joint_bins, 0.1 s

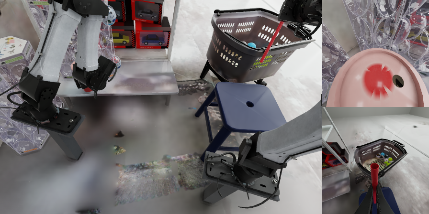R joints -6 77 69 -20 -7 -4, 426 -336 479, 89 3 -46, 3 -100 0, 9. L joints -17 135 24 54 -60 -53, 293 375 111, 52 75 -42, 82 -57 -1, 77. Camera -229 -88 690, 61 10 -78, 27 -96 9

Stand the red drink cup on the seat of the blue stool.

128 128 128 128 128 128 0 128 129 128 129 128 128 176
